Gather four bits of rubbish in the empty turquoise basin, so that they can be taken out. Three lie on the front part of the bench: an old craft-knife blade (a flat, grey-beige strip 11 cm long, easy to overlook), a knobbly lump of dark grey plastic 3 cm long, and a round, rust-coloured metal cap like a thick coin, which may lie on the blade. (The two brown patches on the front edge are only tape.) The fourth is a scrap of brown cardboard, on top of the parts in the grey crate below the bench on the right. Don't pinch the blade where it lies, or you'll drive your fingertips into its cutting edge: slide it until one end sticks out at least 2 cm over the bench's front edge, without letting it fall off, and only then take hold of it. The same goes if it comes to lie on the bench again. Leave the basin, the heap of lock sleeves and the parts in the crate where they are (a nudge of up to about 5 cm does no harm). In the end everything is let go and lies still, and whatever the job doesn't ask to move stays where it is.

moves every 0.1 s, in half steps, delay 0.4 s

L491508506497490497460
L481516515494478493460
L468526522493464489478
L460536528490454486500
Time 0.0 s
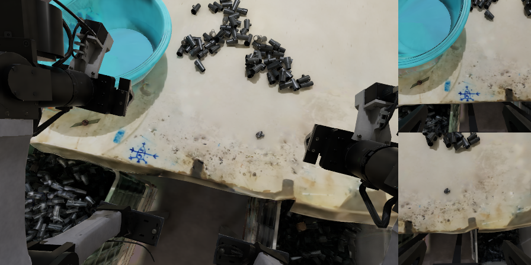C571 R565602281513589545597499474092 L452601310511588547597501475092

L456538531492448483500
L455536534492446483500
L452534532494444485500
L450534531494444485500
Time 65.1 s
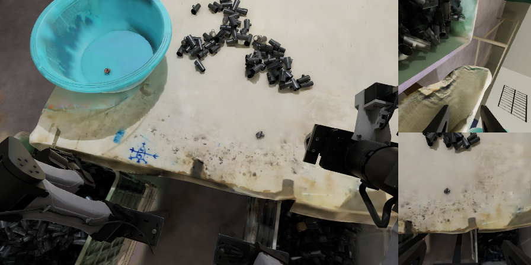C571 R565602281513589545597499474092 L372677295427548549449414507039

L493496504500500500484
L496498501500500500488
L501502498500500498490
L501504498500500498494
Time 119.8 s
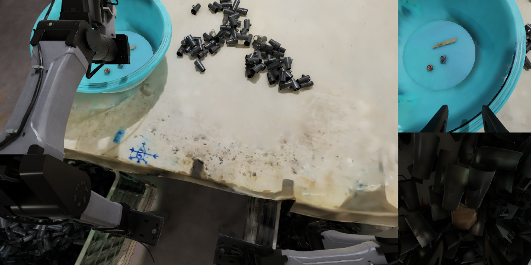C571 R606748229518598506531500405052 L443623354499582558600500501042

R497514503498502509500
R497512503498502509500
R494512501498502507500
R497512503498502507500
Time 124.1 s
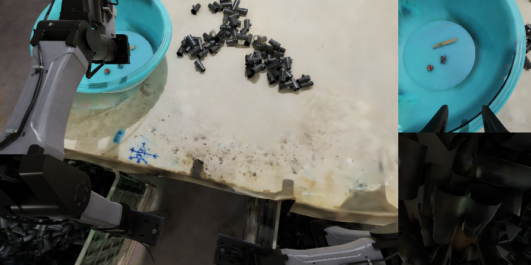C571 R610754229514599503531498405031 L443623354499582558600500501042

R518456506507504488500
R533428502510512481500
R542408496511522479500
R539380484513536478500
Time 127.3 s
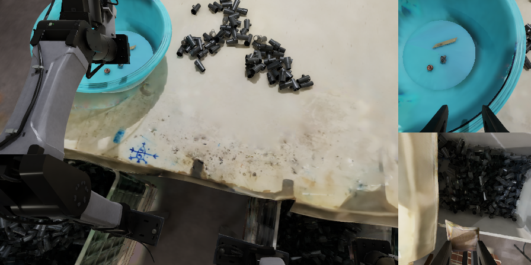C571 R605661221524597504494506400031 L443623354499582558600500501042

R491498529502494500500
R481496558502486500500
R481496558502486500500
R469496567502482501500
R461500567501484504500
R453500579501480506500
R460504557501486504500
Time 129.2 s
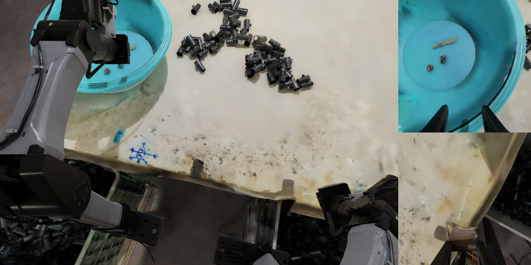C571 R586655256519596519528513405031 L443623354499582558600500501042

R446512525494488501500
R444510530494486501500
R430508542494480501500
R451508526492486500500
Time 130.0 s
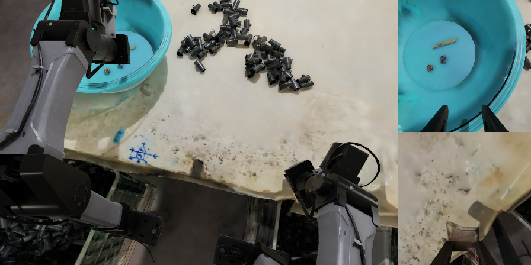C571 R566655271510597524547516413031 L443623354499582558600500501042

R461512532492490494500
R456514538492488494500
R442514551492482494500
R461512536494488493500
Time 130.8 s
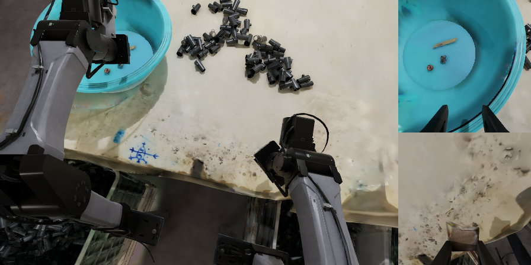C571 R547656283502598522562516423031 L443623354499582558600500501042

R460520537498490490500
R452522540499490488500
R433526547499486488500
R451522537502490489500
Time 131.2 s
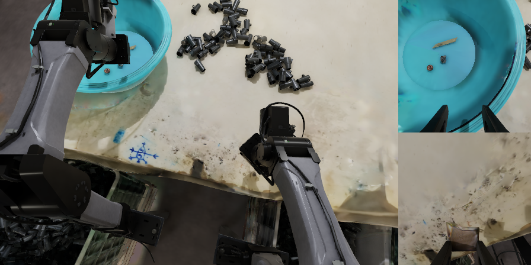C571 R538657288500598519568514428031 L443623354499582558600500501042

R461530534500492490500
R461536534497494488500
R463546536493494487500
R464550529493492487500
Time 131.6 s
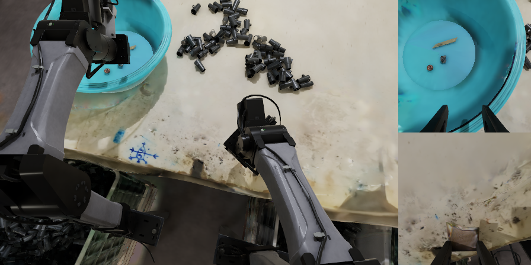C571 R528659292499599517574512433031 L443623354499582558600500501042

R479550522491496488500
R486550520491498488500
R490552519490498486500
R492556516488498486500
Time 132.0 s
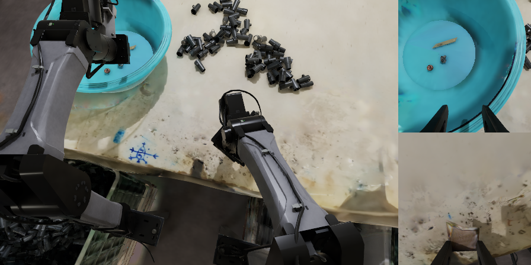C571 R521663296499599513576509436031 L443623354499582558600500501042

R497542513493498487520
R500530508495498489520
R503520503499498488512
R503516503499498488500
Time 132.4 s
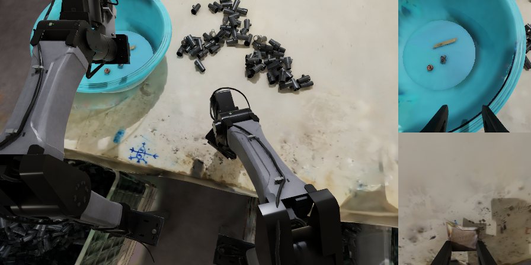C571 R518669298500600508577505436031 L443623354499582558600500501042

R504518501499496488500
R504518501499496488500
R504488501508498492500
R505456503518498498500
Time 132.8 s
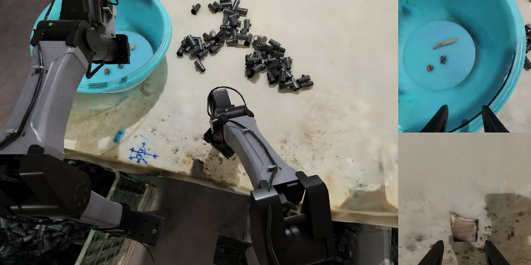C571 R517671299501600505577503436050 L443623354499582558600500501042

R515428504525504502500
R526406504530506505500
R554420501524514505500
R581448495513522503500
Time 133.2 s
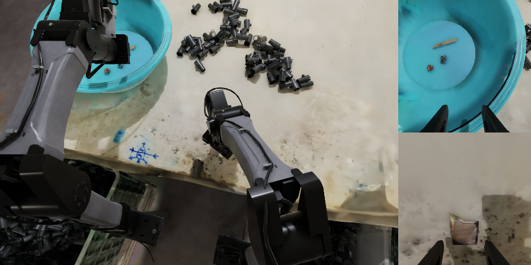C571 R517672299504600506578500437050 L443623354499582558600500501042

R600472486504526501500
R573488480498516500500
R566484474498514500500
R569480469499514502500
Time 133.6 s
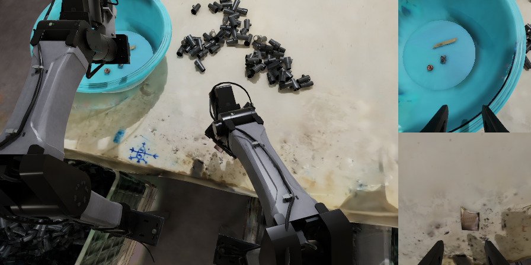C571 R520660302502598520575512435050 L443623354499582558600500501042

R587476467500520502500
R570480466499516502500
R562482460499514502500
R561482456497514505500
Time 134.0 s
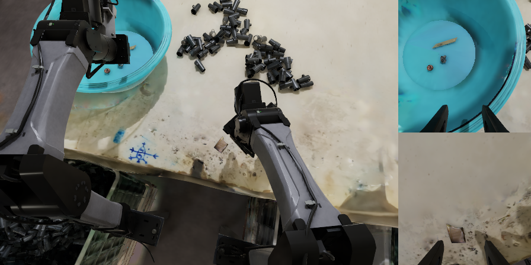C571 R532658303505598521566513426050 L443623354499582558600500501042

R577478452499518504500
R559480457499514504500
R552482452499512506500
R551482448499512506500
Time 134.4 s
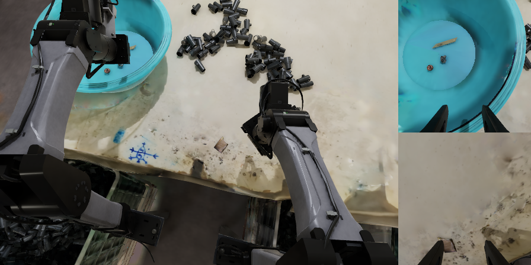C571 R545655302508597522556514418050 L443623354499582558600500501042

R564480443499518506500
R549484449499514506500
R541484447500512508500
R536484446502512508500
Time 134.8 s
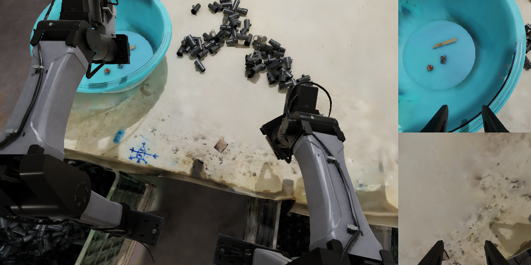C571 R557652298511597521546514412050 L443623354499582558600500501042

R540484445502514508500
R533484449501512506500
R517490459502506508500
R507492463502502508500
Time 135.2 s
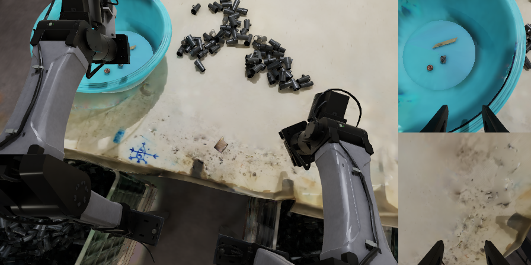C571 R568650293513597520535515408050 L443623354499582558600500501042

R504490466502502508500
R502492467502502508500
R499492469501500506500
R497492472503500505500
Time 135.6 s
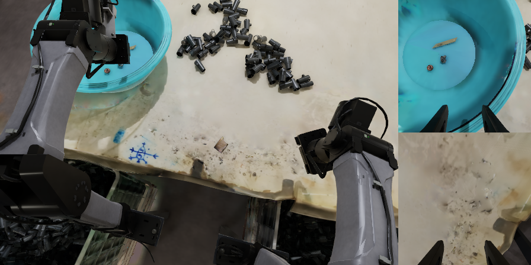C571 R576648287515597519526515405050 L443623354499582558600500501042

R497492472503500505500
R497492472504502507500
R495494472502500508500
R490496478502498508500
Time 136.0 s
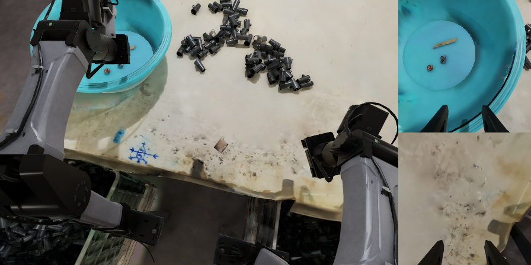C571 R579648285516597519523515404050 L443623354499582558600500501042

R485496481501496506500
R484496485503496505500
R484496485503496505500
R484496485504496507500
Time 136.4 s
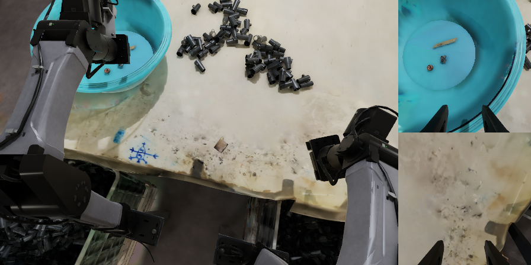C571 R581647283517597519520515403050 L443623354499582558600500501042

R484496485502496508500
R486496487501496506500
R492500492
R495502495
R498502499
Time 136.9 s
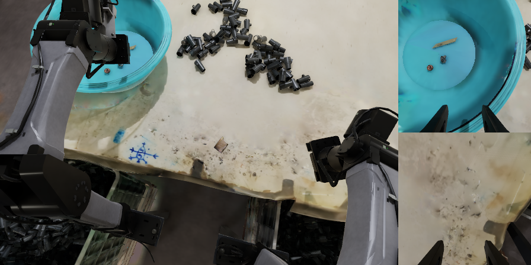C571 R581647282516597519520516403050 L443623354499582558600500501042

hold
hold
hold
L524502482498508500513
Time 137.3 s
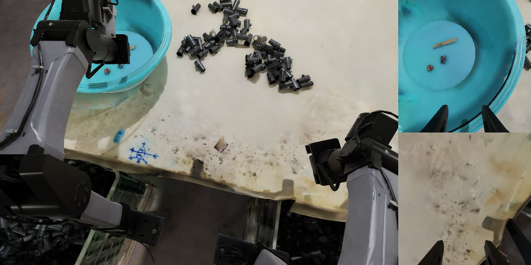C571 R579646281514597520521517404050 L443623354499582558600500501042

L549504463496514499513
L550504461494514499507
L558496449496516499500
L560488442496516499500
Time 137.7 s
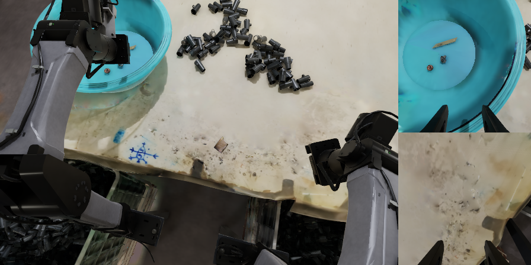C571 R579646281513597520521517404050 L443623354500582558600500500045

L569492430494520499500
L552492444494514499500
L547498441492514500500
L549502439490514500500
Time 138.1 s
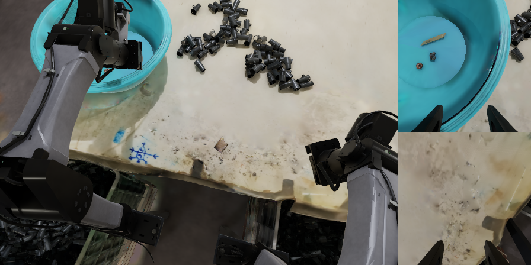C571 R579646281513597520521517404050 L452625351504583555600500493055

L564506427488518501500
L547500439490512500500
L543500440490510500500
L545502438490510500500
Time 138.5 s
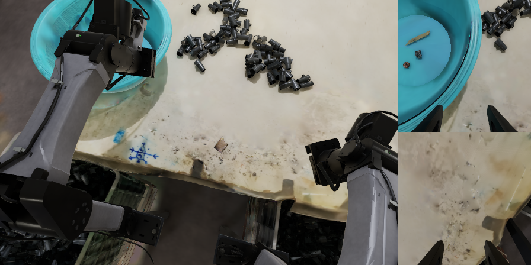C571 R579646281513597520521517404050 L462624345509584553599500483055

L558504426488514501500
L543502438490510500500
L537502440490508500500
L538504437490508502500
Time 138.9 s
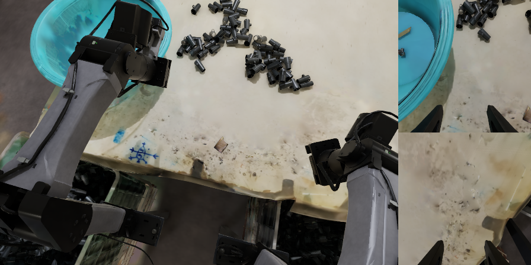C571 R579646281513597520521517404050 L472625338514586549597500474055

L554506427488514503500
L537502440490510502500
L531502443490508502500
L535502440490508502500
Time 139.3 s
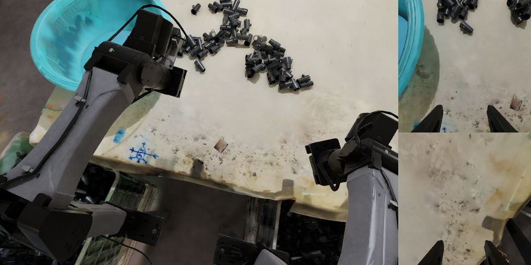C571 R579646281513597520521517404050 L482625331518587545594498465055

L551502430488512503500
L537500442490510502500
L532500447490508502500
L537500448490508502500
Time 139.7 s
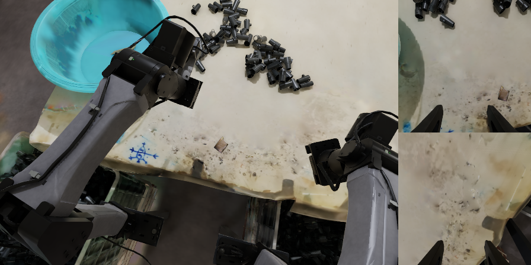C571 R579646281513597520521517404050 L491626324521589540590497457055

L553500440490512502500
L542498453492510502500
L540506459490508502500
L544520460487508505500
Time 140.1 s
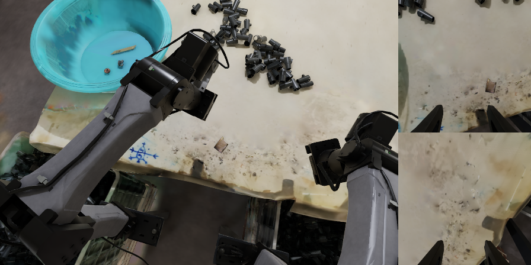C571 R579646281513597520521517404050 L500627316524591535586496450055

L558528451483512508500
L550552453482510511500
L530568462481506515500
L514582472480502517500
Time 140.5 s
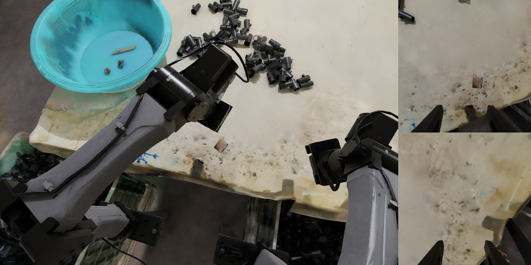C571 R579646281513597520521517404050 L509627309528591531582495443055

L505598478480500519500
L498610484480498519500
L498610490482498519500
L499576496486498512500
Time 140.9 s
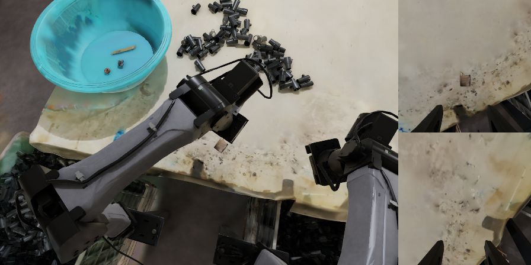C571 R579646281513597520521517404050 L518633303525594523578494437055

L501572496488498511500
L499570494488498511500
L496576493486498512500
L493576489487498514500
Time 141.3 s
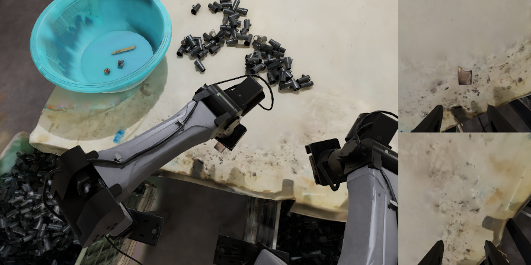C571 R579646281513597520521517404050 L518648301515598514578497437055

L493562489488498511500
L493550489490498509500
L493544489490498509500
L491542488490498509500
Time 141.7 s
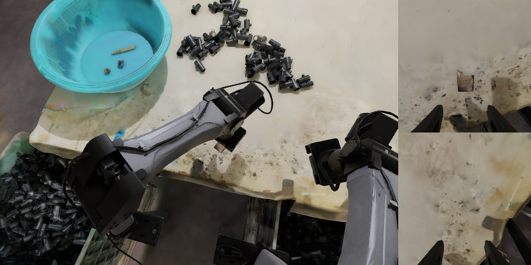C571 R579646281513597520521517404050 L518657302511599510578498437055

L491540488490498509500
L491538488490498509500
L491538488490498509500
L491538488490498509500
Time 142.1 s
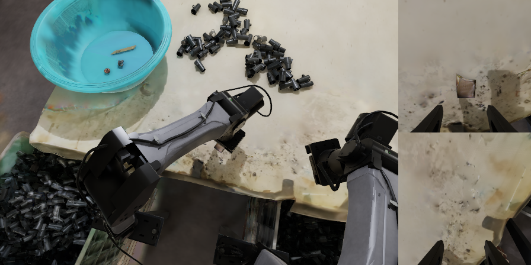C571 R579646281513597520521517404050 L519663302508599508578499437055

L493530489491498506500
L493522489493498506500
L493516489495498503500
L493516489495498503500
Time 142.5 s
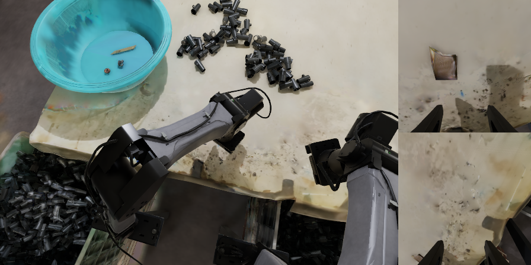C571 R579646281513597520521517404050 L518666302505600505578499437055

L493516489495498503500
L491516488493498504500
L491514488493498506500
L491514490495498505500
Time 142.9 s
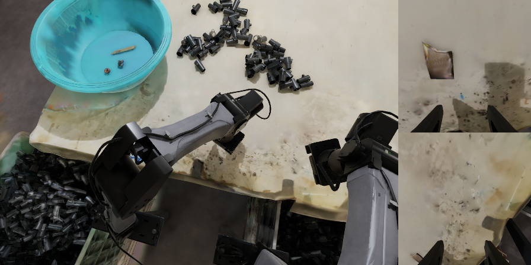C571 R579646281513597520521517404050 L518668302505600505578500437055

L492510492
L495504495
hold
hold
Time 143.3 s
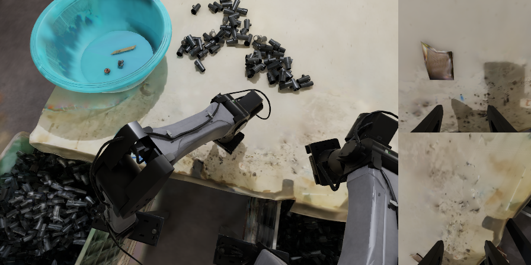C571 R579646281513597520521517404050 L518669301504600504578500438055

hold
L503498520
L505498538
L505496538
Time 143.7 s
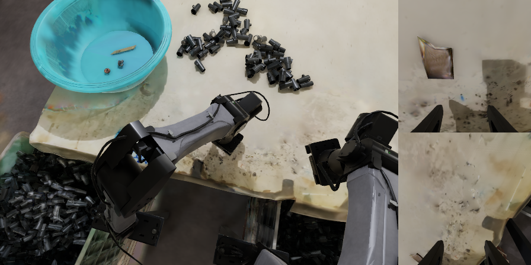C571 R579646281513597520521517404050 L517670301503600503579500439055

L505490544500500500500
L498486544
L499486546
L494490536
L491490523
L490490517
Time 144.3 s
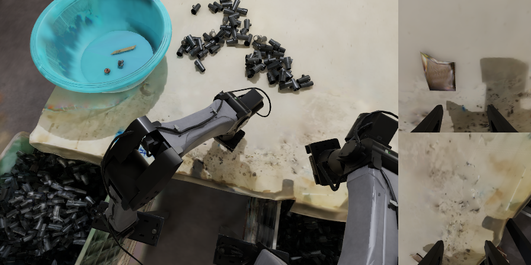C571 R579646281513597520521517404050 L520671305503600504580500439055

L490490517
L491488523
L490490527499500502500
L490490525
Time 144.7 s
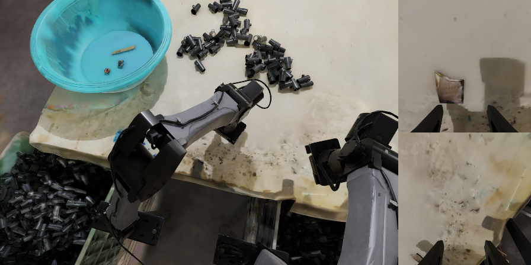C571 R579646281513597520521517404050 L521671310503600504580500440055

L490490519
L489490513
L490490509
L487490507
